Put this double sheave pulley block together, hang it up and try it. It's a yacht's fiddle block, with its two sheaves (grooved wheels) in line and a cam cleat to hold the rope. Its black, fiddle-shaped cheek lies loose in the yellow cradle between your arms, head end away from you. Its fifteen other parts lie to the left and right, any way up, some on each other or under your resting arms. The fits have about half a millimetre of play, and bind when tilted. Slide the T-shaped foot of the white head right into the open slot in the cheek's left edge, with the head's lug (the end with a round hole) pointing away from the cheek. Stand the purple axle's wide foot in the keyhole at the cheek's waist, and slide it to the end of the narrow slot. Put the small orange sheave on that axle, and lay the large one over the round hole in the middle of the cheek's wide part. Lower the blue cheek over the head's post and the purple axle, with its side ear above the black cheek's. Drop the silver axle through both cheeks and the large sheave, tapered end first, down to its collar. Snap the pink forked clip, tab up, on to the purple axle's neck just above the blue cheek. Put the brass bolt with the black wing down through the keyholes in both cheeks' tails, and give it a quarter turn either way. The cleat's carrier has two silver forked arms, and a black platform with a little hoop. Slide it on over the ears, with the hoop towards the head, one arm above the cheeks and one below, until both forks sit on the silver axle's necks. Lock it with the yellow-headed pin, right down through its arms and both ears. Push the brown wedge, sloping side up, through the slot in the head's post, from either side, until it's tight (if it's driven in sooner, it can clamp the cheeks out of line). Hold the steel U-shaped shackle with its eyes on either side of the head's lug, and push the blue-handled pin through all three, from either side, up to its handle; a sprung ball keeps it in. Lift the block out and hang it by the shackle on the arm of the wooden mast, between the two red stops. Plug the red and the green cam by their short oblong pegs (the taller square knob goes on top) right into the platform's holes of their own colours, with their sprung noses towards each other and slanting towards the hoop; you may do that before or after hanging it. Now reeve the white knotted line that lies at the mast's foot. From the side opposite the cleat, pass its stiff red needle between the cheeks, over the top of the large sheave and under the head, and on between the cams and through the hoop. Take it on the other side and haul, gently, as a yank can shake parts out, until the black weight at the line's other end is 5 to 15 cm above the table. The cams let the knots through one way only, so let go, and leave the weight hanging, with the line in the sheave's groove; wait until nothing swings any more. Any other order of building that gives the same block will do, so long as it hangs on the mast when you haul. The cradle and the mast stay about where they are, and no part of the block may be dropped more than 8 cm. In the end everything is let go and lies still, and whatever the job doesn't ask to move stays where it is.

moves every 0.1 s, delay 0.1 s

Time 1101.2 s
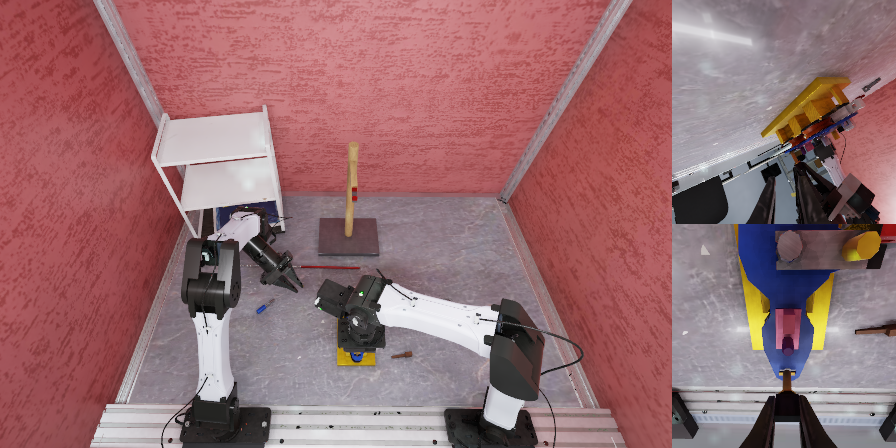C550 R516705317499600497600501499018 L478708359567562459573455551016

R501505498
R501504499
R500502499
hold
hold
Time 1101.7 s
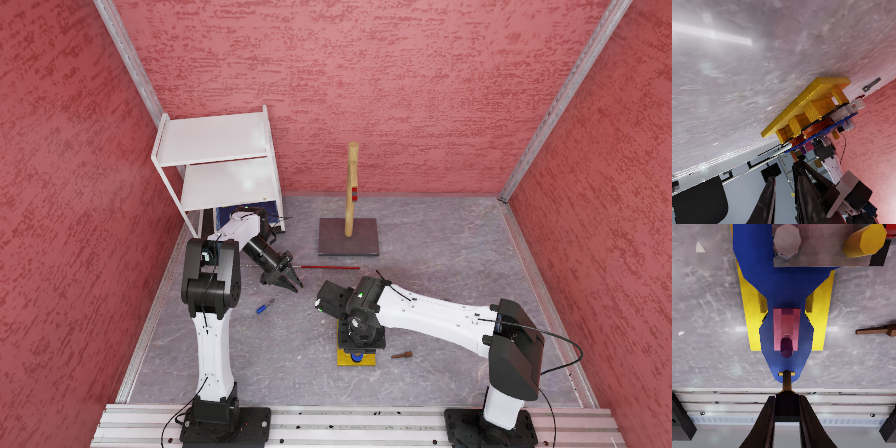C550 R516706317499600496600501498018 L478708359567562459573455551016

hold
hold
R501503500
R501507500
R500509502
R500508503
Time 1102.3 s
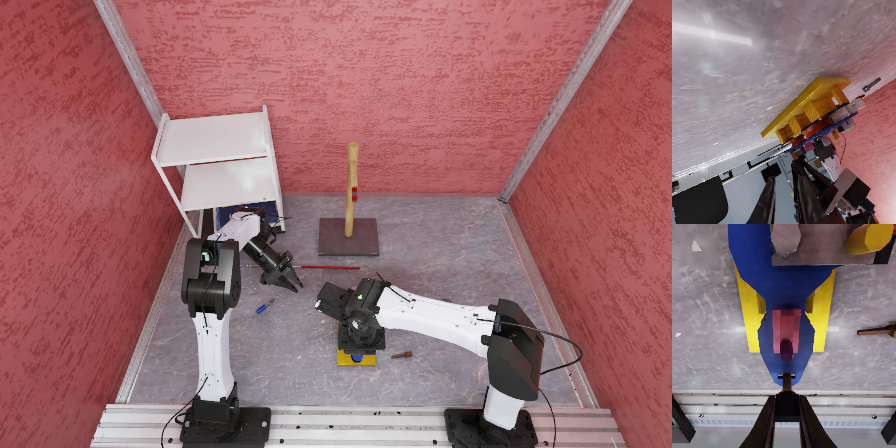C550 R516708316499600496600501498018 L478708359567562459573455551016

R500506503
R501504503
R501502503
R501502503
R501502502
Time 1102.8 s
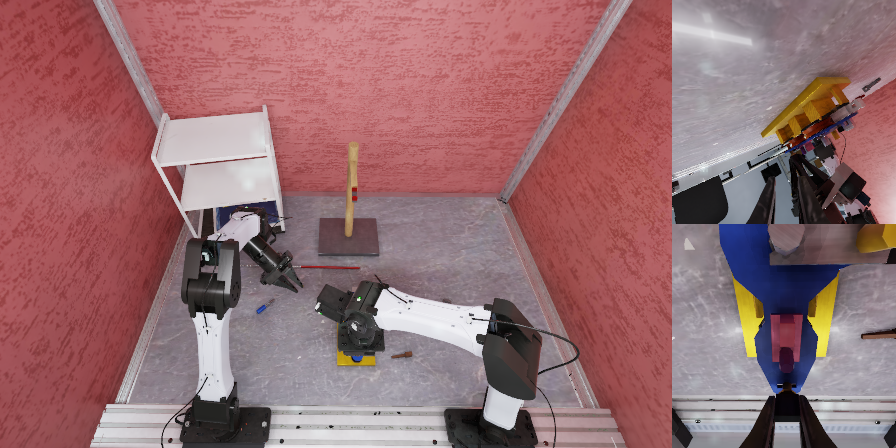C550 R516710317499600496600501498018 L478708359567562459573455551016

R501503502
R501503502
R501502502
R502501502
R502500502
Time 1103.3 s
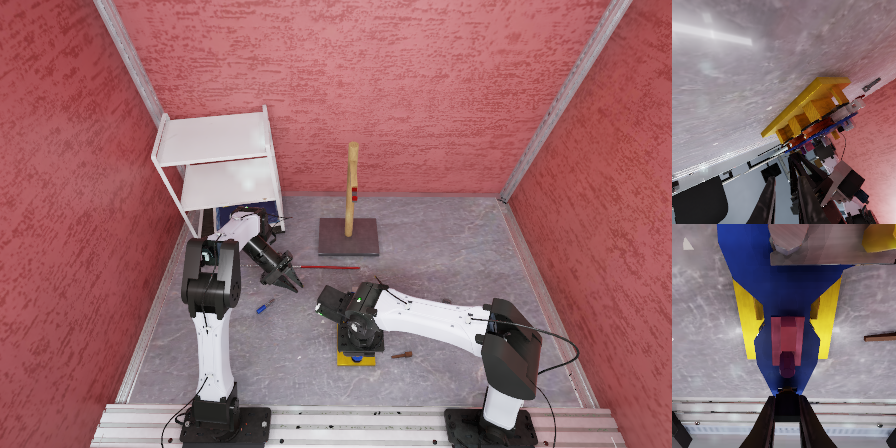C550 R516711317499600496600501498018 L478708359567562459573455551016

R502500502
R501500502
hold
R501500500
R500501498501499499490
R500502498502499500490
R500502500
R501502500
R500500500503500500490
R500500501504500500490
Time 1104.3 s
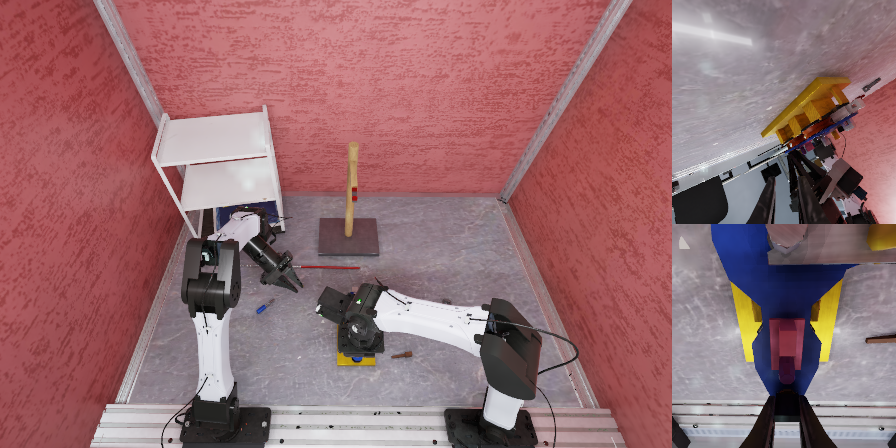C550 R516712317499600496600501498018 L478708359567562459573455551016

R500500501504500500490
R500500501504500500490
R500501501504501501490
R500501501503501501490
R500501501503501500490
